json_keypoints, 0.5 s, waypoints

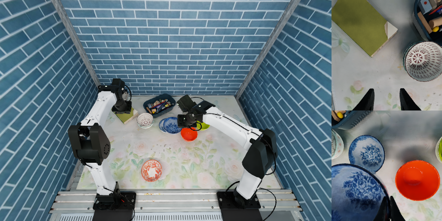R 354 -43 164, 31 18 -93, 5 -98 -18, 6. L 439 299 179, 29 0 -96, -1 -100 0, 38. Camera -55 63 796, 63 -1 -77, -1 -100 1
{"right": {"points": [315.8, -64.9, 276.1, 352.9, -30.1, 166.7, 354.2, -55.9, 162.0]}, "left": {"points": [404.2, 299.6, 293.5, 438.5, 270.3, 178.6, 439.3, 328.0, 178.6]}}

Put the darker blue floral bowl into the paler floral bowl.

{"right": {"points": [372.0, -38.6, 275.7, 409.6, -5.5, 166.2, 410.2, -25.1, 162.3]}, "left": {"points": [404.3, 299.6, 293.4, 438.4, 270.1, 178.5, 439.2, 328.2, 178.5]}}
